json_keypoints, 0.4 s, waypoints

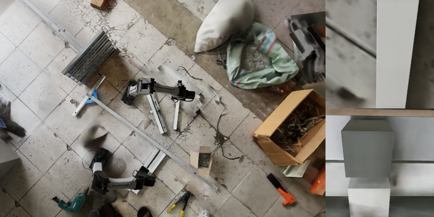R 344 -216 48, -4 -1 -100, -19 -98 2, 17. L 350 424 59, -2 -1 -100, 95 32 -2, 62. Camera 326 233 1392, -3 4 -100, 91 42 -1
{"right": {"points": [348.3, -214.6, 167.7, 347.2, -197.9, 47.4, 340.3, -234.1, 48.1]}, "left": {"points": [352.1, 424.9, 179.4, 388.8, 437.5, 58.7, 311.6, 411.0, 60.1]}}

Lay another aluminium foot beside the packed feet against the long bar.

{"right": {"points": [358.1, -210.6, 162.2, 359.9, -201.4, 42.1, 355.8, -220.9, 42.2]}, "left": {"points": [353.4, 439.5, 137.1, 392.0, 451.3, 16.8, 313.6, 425.8, 17.4]}}
